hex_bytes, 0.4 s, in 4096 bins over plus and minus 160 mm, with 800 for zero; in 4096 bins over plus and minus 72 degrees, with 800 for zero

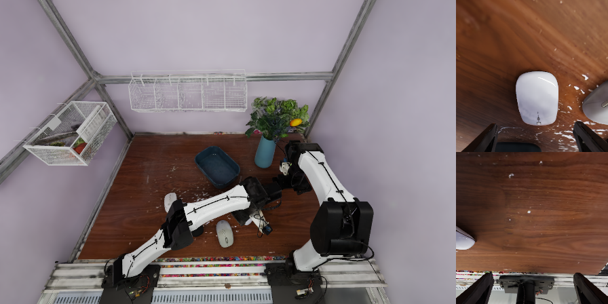R 248 661 316, 1 99 -12, 100 0 7, 83. L 75 729 261, -5 99 13, -78 4 -62, 80. Camera 798, 0 78 63, 100 0 0

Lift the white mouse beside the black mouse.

8037F97F580280A7FC0BC8C18019AA7AD7F379E18C
